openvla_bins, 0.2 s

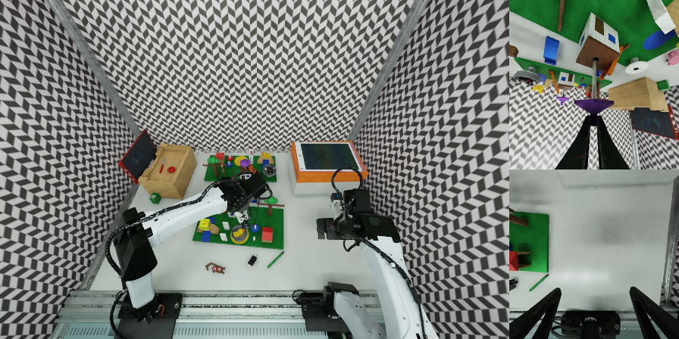R 273 210 654, 1 33 95, 100 -1 -1, 90. L -85 100 731, -23 1 97, -92 33 -22, 8. Camera 795, -1 -64 -77

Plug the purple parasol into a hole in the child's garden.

128 128 128 128 128 128 252 128 128 128 128 128 128 0
